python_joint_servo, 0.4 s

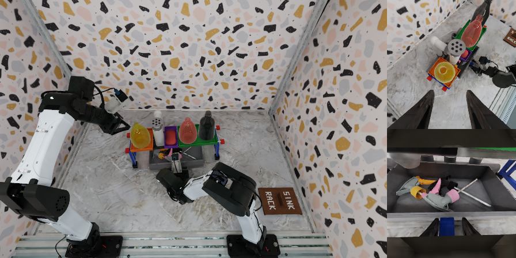R joints 58 115 52 17 46 32, 329 -1 41, 87 3 -49, 8 -99 7, 44. L joints -4 95 110 -76 28 38, 363 196 324, 40 -50 -77, -77 -64 2, 54. Camera -128 -58 873, 64 -2 -77, -1 -100 1
right.servo_j([1.021, 2.000, 0.909, 0.300, 0.810, 0.551])
right.gripper.move(0.044)
left.servo_j([-0.073, 1.655, 1.915, -1.323, 0.487, 0.655])
left.gripper.move(0.054)

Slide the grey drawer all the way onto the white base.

right.servo_j([0.984, 2.028, 0.945, 0.358, 0.744, 0.522])
